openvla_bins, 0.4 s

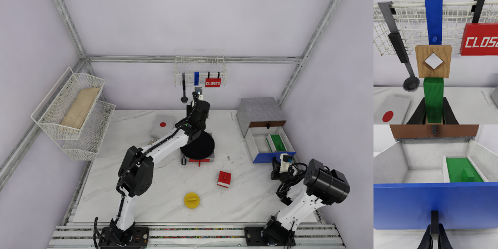R 465 201 944, -6 -53 85, 100 -4 5, 8. L 49 -114 867, 0 -64 77, 100 0 0, 17. Camera 890, 1 -65 -76

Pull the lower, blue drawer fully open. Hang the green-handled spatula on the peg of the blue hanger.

128 128 127 129 127 129 76 127 119 133 124 128 130 1
